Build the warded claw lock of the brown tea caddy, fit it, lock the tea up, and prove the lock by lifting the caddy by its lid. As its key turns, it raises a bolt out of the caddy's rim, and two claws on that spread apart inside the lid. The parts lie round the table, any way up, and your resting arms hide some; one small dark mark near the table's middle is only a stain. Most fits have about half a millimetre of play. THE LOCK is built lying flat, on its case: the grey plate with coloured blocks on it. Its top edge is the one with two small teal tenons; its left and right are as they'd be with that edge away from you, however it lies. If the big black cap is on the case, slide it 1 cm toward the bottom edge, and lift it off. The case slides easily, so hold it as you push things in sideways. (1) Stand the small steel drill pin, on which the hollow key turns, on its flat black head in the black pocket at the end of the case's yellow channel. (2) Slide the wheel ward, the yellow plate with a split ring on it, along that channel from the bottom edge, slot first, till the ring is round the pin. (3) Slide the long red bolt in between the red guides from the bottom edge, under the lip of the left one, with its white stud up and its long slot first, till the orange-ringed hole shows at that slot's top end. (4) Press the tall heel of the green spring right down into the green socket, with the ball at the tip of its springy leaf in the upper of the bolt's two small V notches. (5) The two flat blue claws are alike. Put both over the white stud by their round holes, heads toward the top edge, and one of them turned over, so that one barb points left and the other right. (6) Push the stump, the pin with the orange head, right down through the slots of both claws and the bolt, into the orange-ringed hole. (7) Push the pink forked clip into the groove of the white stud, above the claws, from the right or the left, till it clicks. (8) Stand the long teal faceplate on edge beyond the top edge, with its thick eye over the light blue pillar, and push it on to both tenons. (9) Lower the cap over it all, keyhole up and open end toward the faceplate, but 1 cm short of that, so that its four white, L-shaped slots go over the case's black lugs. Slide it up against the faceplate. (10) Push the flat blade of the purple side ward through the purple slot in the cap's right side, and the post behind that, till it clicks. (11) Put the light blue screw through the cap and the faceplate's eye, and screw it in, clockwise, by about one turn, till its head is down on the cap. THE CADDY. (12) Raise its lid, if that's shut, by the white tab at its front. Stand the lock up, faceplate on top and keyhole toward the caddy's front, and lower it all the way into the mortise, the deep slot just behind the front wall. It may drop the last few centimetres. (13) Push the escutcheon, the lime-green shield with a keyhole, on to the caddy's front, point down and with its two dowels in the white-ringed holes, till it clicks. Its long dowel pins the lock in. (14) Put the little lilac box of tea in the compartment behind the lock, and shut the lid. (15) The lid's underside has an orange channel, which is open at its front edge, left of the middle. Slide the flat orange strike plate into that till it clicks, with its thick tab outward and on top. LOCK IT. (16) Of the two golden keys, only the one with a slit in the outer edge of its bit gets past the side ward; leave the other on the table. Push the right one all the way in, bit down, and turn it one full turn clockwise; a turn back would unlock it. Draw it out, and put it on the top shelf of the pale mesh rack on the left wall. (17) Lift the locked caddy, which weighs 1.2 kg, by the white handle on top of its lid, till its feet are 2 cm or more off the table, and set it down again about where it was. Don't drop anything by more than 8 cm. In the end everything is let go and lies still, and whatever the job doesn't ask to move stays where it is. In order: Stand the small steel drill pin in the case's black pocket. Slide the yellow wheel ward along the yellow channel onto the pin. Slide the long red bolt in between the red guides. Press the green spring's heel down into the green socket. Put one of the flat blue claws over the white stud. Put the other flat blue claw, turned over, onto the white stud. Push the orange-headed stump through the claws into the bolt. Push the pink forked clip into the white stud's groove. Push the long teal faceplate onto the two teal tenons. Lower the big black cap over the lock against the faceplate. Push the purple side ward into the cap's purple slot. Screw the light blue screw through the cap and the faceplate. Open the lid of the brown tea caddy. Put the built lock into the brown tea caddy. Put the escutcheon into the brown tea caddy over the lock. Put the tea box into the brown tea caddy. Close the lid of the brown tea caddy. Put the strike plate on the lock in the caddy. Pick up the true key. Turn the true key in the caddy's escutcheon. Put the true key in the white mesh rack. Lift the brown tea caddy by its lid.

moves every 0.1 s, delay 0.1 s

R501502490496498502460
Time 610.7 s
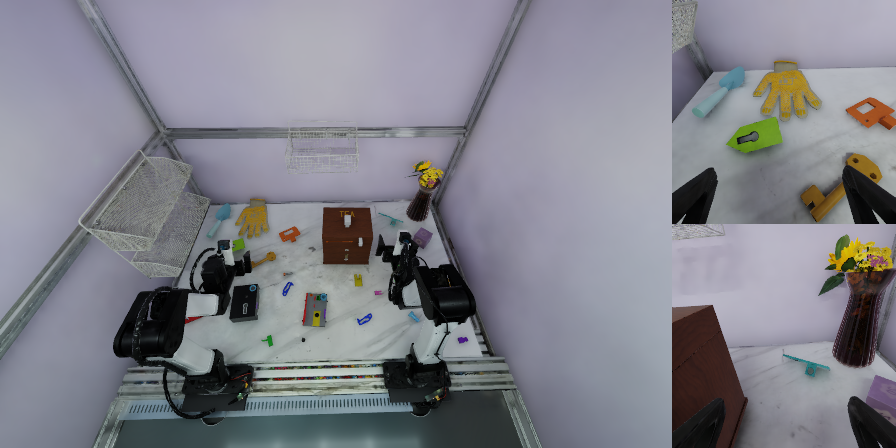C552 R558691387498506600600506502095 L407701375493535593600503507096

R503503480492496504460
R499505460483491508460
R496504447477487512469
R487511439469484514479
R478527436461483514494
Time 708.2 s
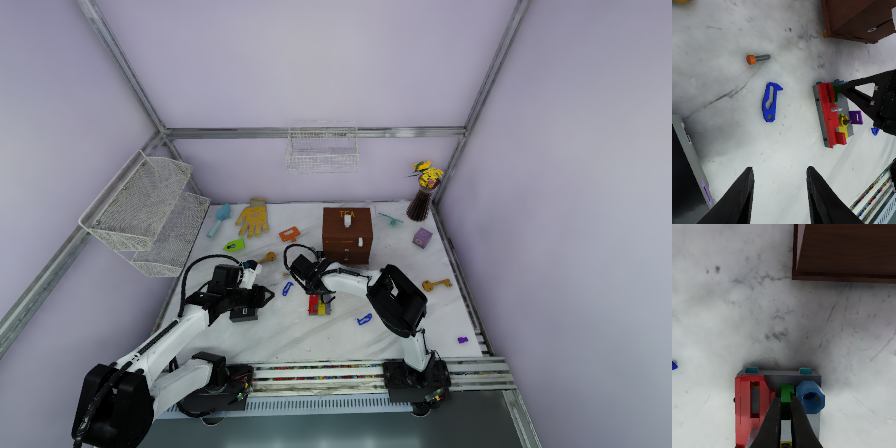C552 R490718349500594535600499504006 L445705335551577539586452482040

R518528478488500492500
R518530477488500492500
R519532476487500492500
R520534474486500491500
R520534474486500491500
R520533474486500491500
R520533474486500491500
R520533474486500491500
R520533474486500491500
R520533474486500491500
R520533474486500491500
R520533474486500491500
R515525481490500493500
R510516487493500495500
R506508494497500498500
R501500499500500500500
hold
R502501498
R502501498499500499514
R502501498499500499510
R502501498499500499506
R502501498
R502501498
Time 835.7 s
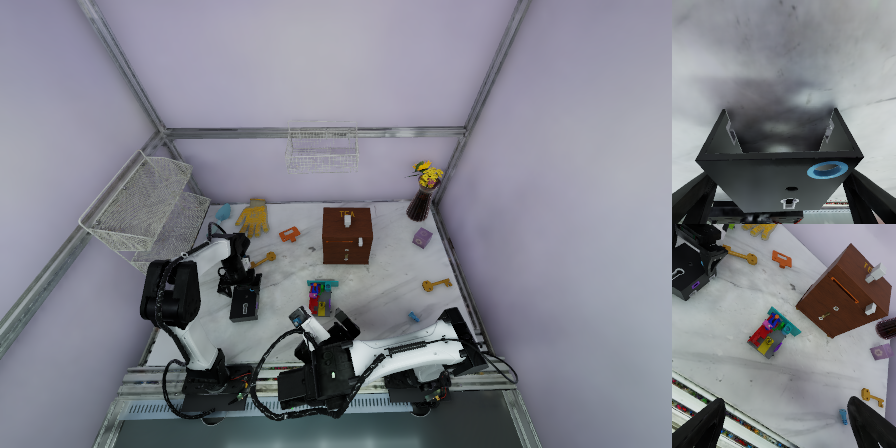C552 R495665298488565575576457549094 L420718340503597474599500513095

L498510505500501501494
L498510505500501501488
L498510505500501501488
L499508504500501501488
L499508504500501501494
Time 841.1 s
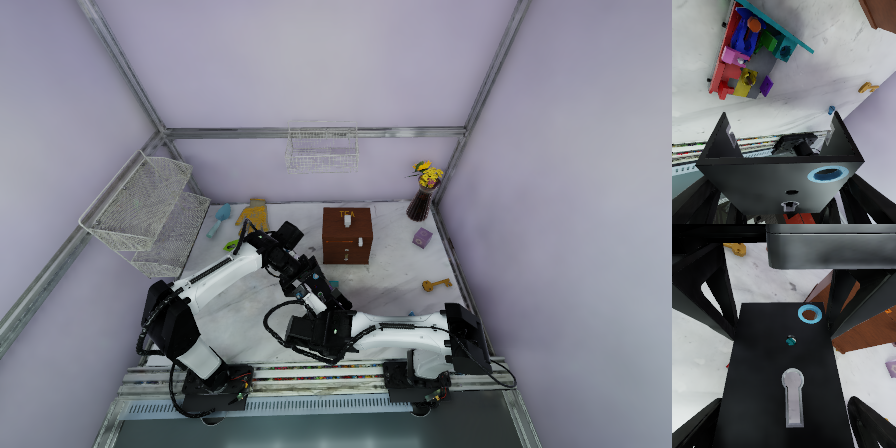C552 R493684321489565575575456549094 L485686334555582486575458552087

R495502506
R495502506
R496501504
R496499501
R496498500501499501494
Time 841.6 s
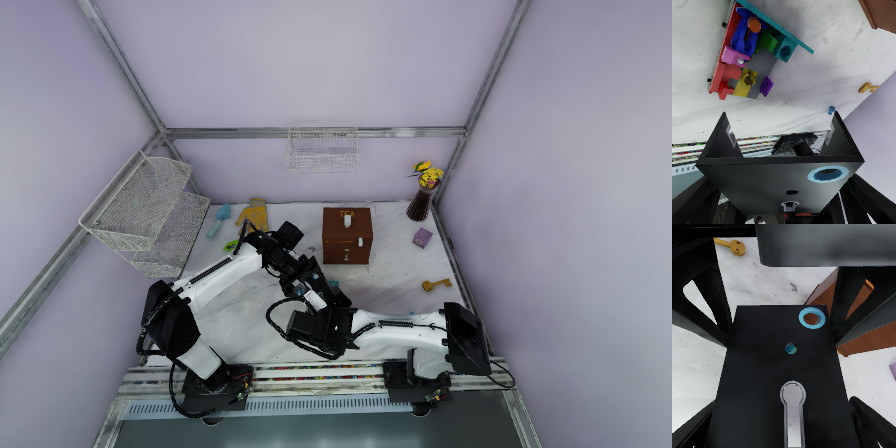C552 R493685323489565575575457549094 L485686334555582486575458552087

R496498499501499501494
R497498499501499501488
R497498500501500501488
R498497501501500501488 L499502499
R499498501501500501494 L499502499
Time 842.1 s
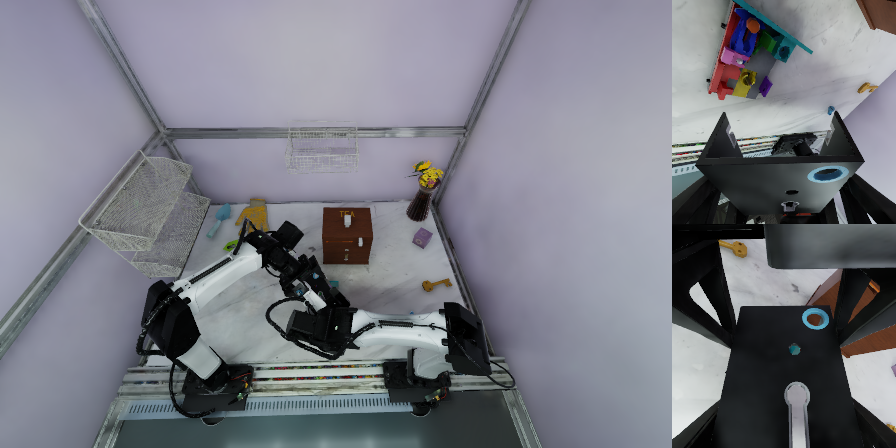C552 R492685323488565575575457550087 L485686334555582487575458551087

R499498501501500501494 L499502499
R499498501501500501494 L499502499
R499498501501500500504
R499498501
R499498501
R499498501
R499498501
R499498501
R499498501
R499498501
R499498501
R499498501
R499498501
R499498501
R499498501
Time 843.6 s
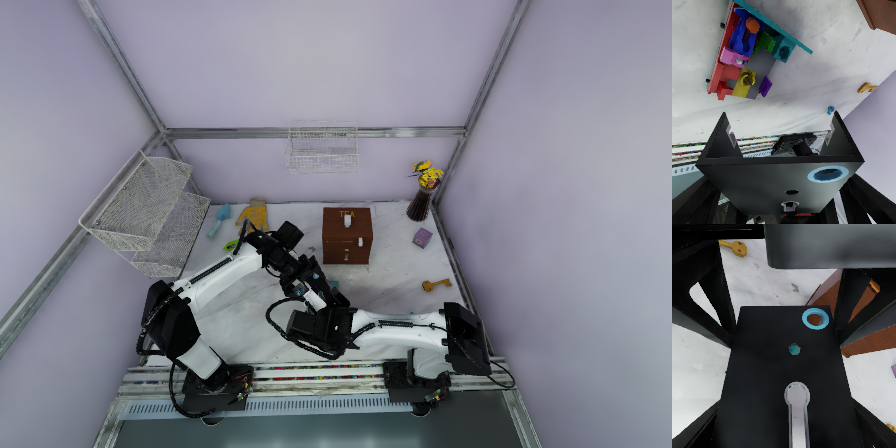C552 R492686323488565575575457550087 L485686334556582487575458551087

R499497501
R499497501
R498498501
R499497501 L499501499500500500514
R499497501 L499500499500501500509
R499498501 L499499499500500500507
L501496500
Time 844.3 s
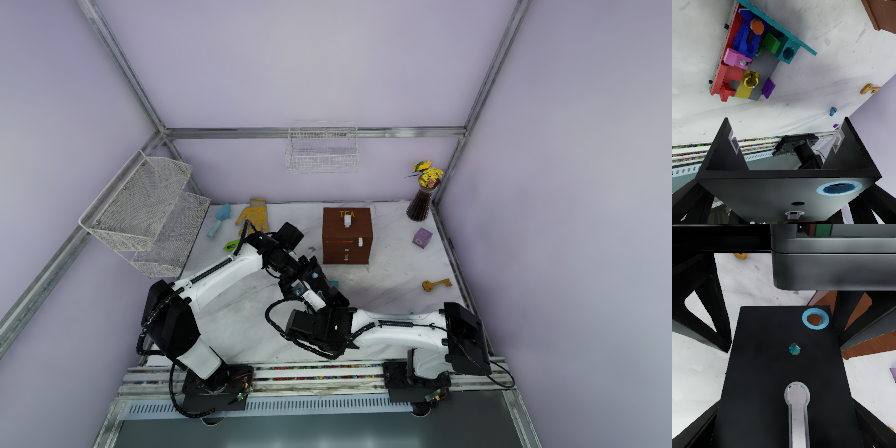C552 R492685323487565575575457550087 L485687334555583486575459552095

R502502499 L501496500
R502502499 L501496500
R502502499 L501496500
R502502499 L501496500
R502502499 L501496500
R502502499 L501496500
R502502500 L501497500
R502502500 L501497500
R502502500 L501497501
